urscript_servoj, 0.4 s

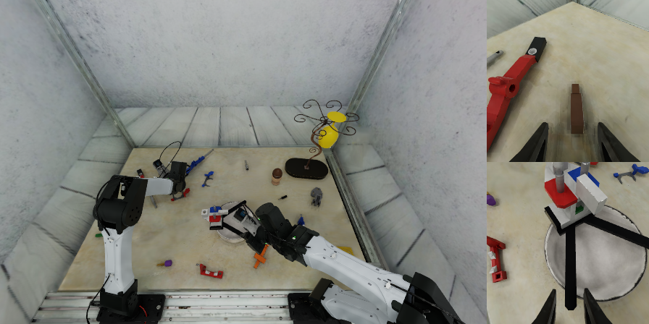R joints 43 65 35 -17 -12 -12, 204 -64 117, 35 60 -72, 87 -50 0, 28. L joints -10 129 74 4 -48 -41, 511 334 23, 56 65 -52, 75 -66 0, 45. Camera -55 -55 792, 66 -1 -75, -1 -100 0
servoj([0.7576, 1.1352, 0.6113, -0.2982, -0.2036, -0.2078]) # right
rq_move(183) # right
servoj([-0.1816, 2.2451, 1.2993, 0.0702, -0.8330, -0.7177]) # left
rq_move(137) # left

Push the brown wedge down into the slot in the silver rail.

rq_move(182) # right
servoj([-0.1630, 2.2732, 1.3250, 0.0984, -0.7955, -0.6821]) # left
rq_move(134) # left
